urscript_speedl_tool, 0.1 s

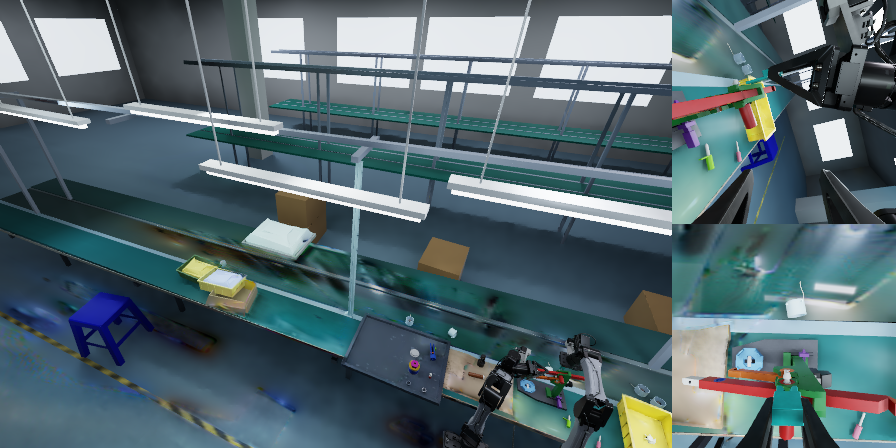R 1184 1488 975, 15 91 39, 93 0 -37, 21. L 1047 1490 934, 99 6 -13, 1 -95 -32, 54. Camera 1754, 0 54 84, 100 0 0

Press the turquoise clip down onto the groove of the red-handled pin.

speedl(in_tool([-0.002, 0.000, 0.012, 0.00, 0.00, 0.00]), a=5) # right
rq_move(255) # right
speedl(in_tool([0.000, 0.000, 0.000, 0.00, 0.00, 0.00]), a=5) # left
rq_move(104) # left
